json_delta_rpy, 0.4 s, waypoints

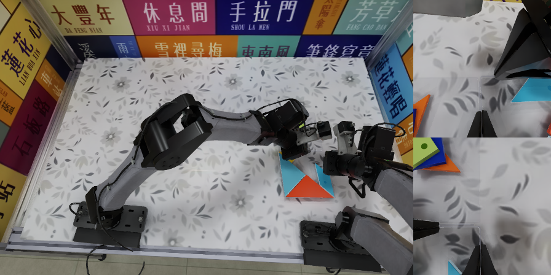R 219 -308 19, 48 12 -87, 7 -99 -10, 2. L 246 -246 22, 2 -75 -66, -100 -7 6, 2. Camera -92 1 726, 45 8 -89, 9 -99 -4

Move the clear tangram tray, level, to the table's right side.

{"right": {"position": {"x": 4.9, "y": -4.2, "z": -2.5}, "rotation": {"roll": -0.6, "pitch": -0.1, "yaw": -0.3}, "grip": 0.00}, "left": {"position": {"x": 7.3, "y": -6.2, "z": -6.1}, "rotation": {"roll": -2.0, "pitch": -3.1, "yaw": 0.4}, "grip": 0.00}}
